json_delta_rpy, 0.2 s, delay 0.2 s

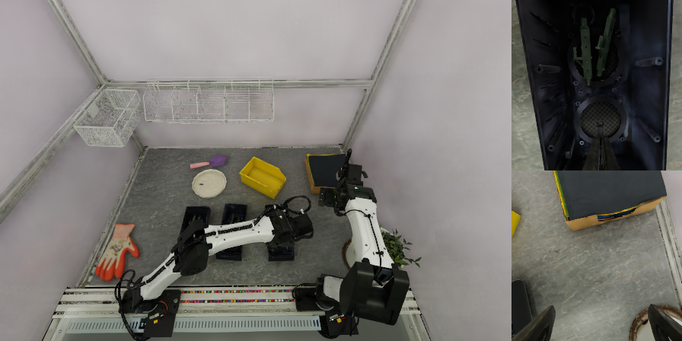R 304 -372 164, 47 -12 -88, -22 -98 1, 91. L 198 -156 62, 30 -6 -95, -5 -100 5, 3. Camera -121 -68 877, 63 0 -78, -1 -100 -1

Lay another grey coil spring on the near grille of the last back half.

{"right": {"grip": 1.00}, "left": {"position": {"x": 4.5, "y": 2.0, "z": -9.8}, "rotation": {"roll": -0.3, "pitch": -0.3, "yaw": 1.2}, "grip": 0.00}}
